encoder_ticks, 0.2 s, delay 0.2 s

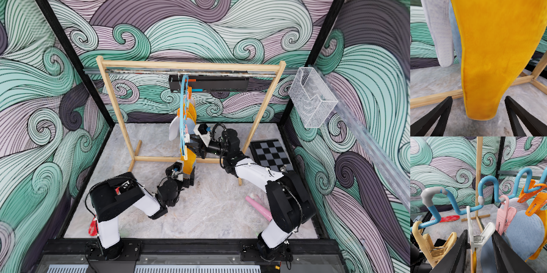R joints 27 94 57 36 -45 -2, 355 14 294, 31 95 -1, 95 -31 3, 37. L joints -52 110 29 74 -37 -3, 334 41 120, 96 -26 -10, -26 -97 -2, 88. Camera -126 -64 877, 65 1 -76, 1 -100 -1
2351,3115,2696,2456,1537,2024,37,1459,3301,2376,2890,1629,2014,88

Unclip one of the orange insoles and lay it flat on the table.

2351,3115,2696,2456,1537,2024,38,1471,3319,2397,2876,1653,2021,89
